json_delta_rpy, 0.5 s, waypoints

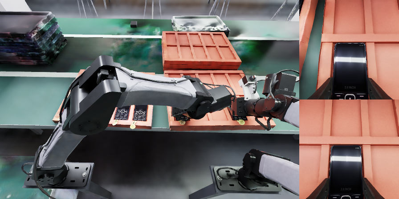R 261 -346 61, 62 2 -79, 3 -100 0, 54. L 252 -117 61, 61 2 -79, 3 -100 -1, 55. Camera -98 8 544, 62 1 -78, 2 -100 0

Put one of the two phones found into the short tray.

{"right": {"position": {"x": 4.8, "y": -0.6, "z": 48.7}, "rotation": {"roll": -2.2, "pitch": -9.2, "yaw": 0.2}, "grip": 0.15}, "left": {"position": {"x": 0.3, "y": 1.4, "z": 44.2}, "rotation": {"roll": -3.5, "pitch": -0.9, "yaw": -0.1}, "grip": 0.14}}
